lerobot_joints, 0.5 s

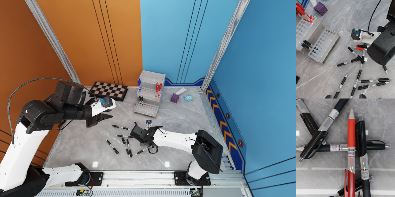R joints 61 90 59 -45 21 60, 202 -58 81, 40 0 -92, -2 -100 -1, 23. L joints -34 69 107 -80 18 40, 189 114 404, 39 -63 -68, -92 -25 -29, 28. Camera -126 -55 878, 65 0 -76, 0 -100 0
{"right_j1.pos": 61.1, "right_j2.pos": 90.2, "right_j3.pos": 58.7, "right_j4.pos": -44.8, "right_j5.pos": 20.5, "right_j6.pos": 59.5, "right_grip.pos": 24, "left_j1.pos": -33.5, "left_j2.pos": 68.9, "left_j3.pos": 107.3, "left_j4.pos": -80.4, "left_j5.pos": 18.3, "left_j6.pos": 39.8, "left_grip.pos": 29}

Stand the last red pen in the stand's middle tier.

{"right_j1.pos": 61.5, "right_j2.pos": 90.1, "right_j3.pos": 58.8, "right_j4.pos": -46.2, "right_j5.pos": 21.8, "right_j6.pos": 60.1, "right_grip.pos": 25, "left_j1.pos": -33.5, "left_j2.pos": 68.9, "left_j3.pos": 107.3, "left_j4.pos": -80.4, "left_j5.pos": 18.3, "left_j6.pos": 39.8, "left_grip.pos": 29}
